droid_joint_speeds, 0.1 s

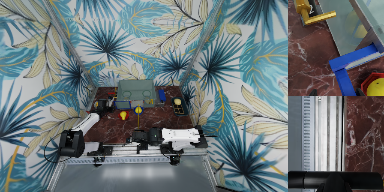R joints 88 73 66 -61 1 -4, 21 -21 188, 2 38 -93, 100 0 3, 24. L joints -6 77 44 -12 8 7, 366 237 127, 67 -23 -71, -32 -95 1, 48. Camera -105 -34 923, 60 -4 -80, -3 -100 3

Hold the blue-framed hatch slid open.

[-0.19, 0.06, -0.07, 0.12, -0.10, -0.18, 1.00, 0.00, 0.00, 0.00, 0.00, 0.00, 0.00, 0.50]
